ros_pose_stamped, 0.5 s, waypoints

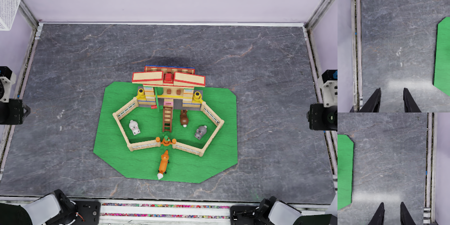R 268 -408 198, 41 1 -91, 1 -100 0, 23. L 266 415 196, 41 0 -91, 0 -100 0, 32. Camera -1 -28 863, 38 3 -93, 3 -100 -2
right_pose: {position: {x: 0.2680, y: -0.4084, z: 0.1977}, orientation: {x: -0.978, y: -0.004, z: -0.208, w: 0.003}}
right_gripper: {position: 0.0227}
left_pose: {position: {x: 0.2662, y: 0.4145, z: 0.1962}, orientation: {x: 0.978, y: 0.002, z: 0.210, w: 0.002}}
left_gripper: {position: 0.0323}

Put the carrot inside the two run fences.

finished: true
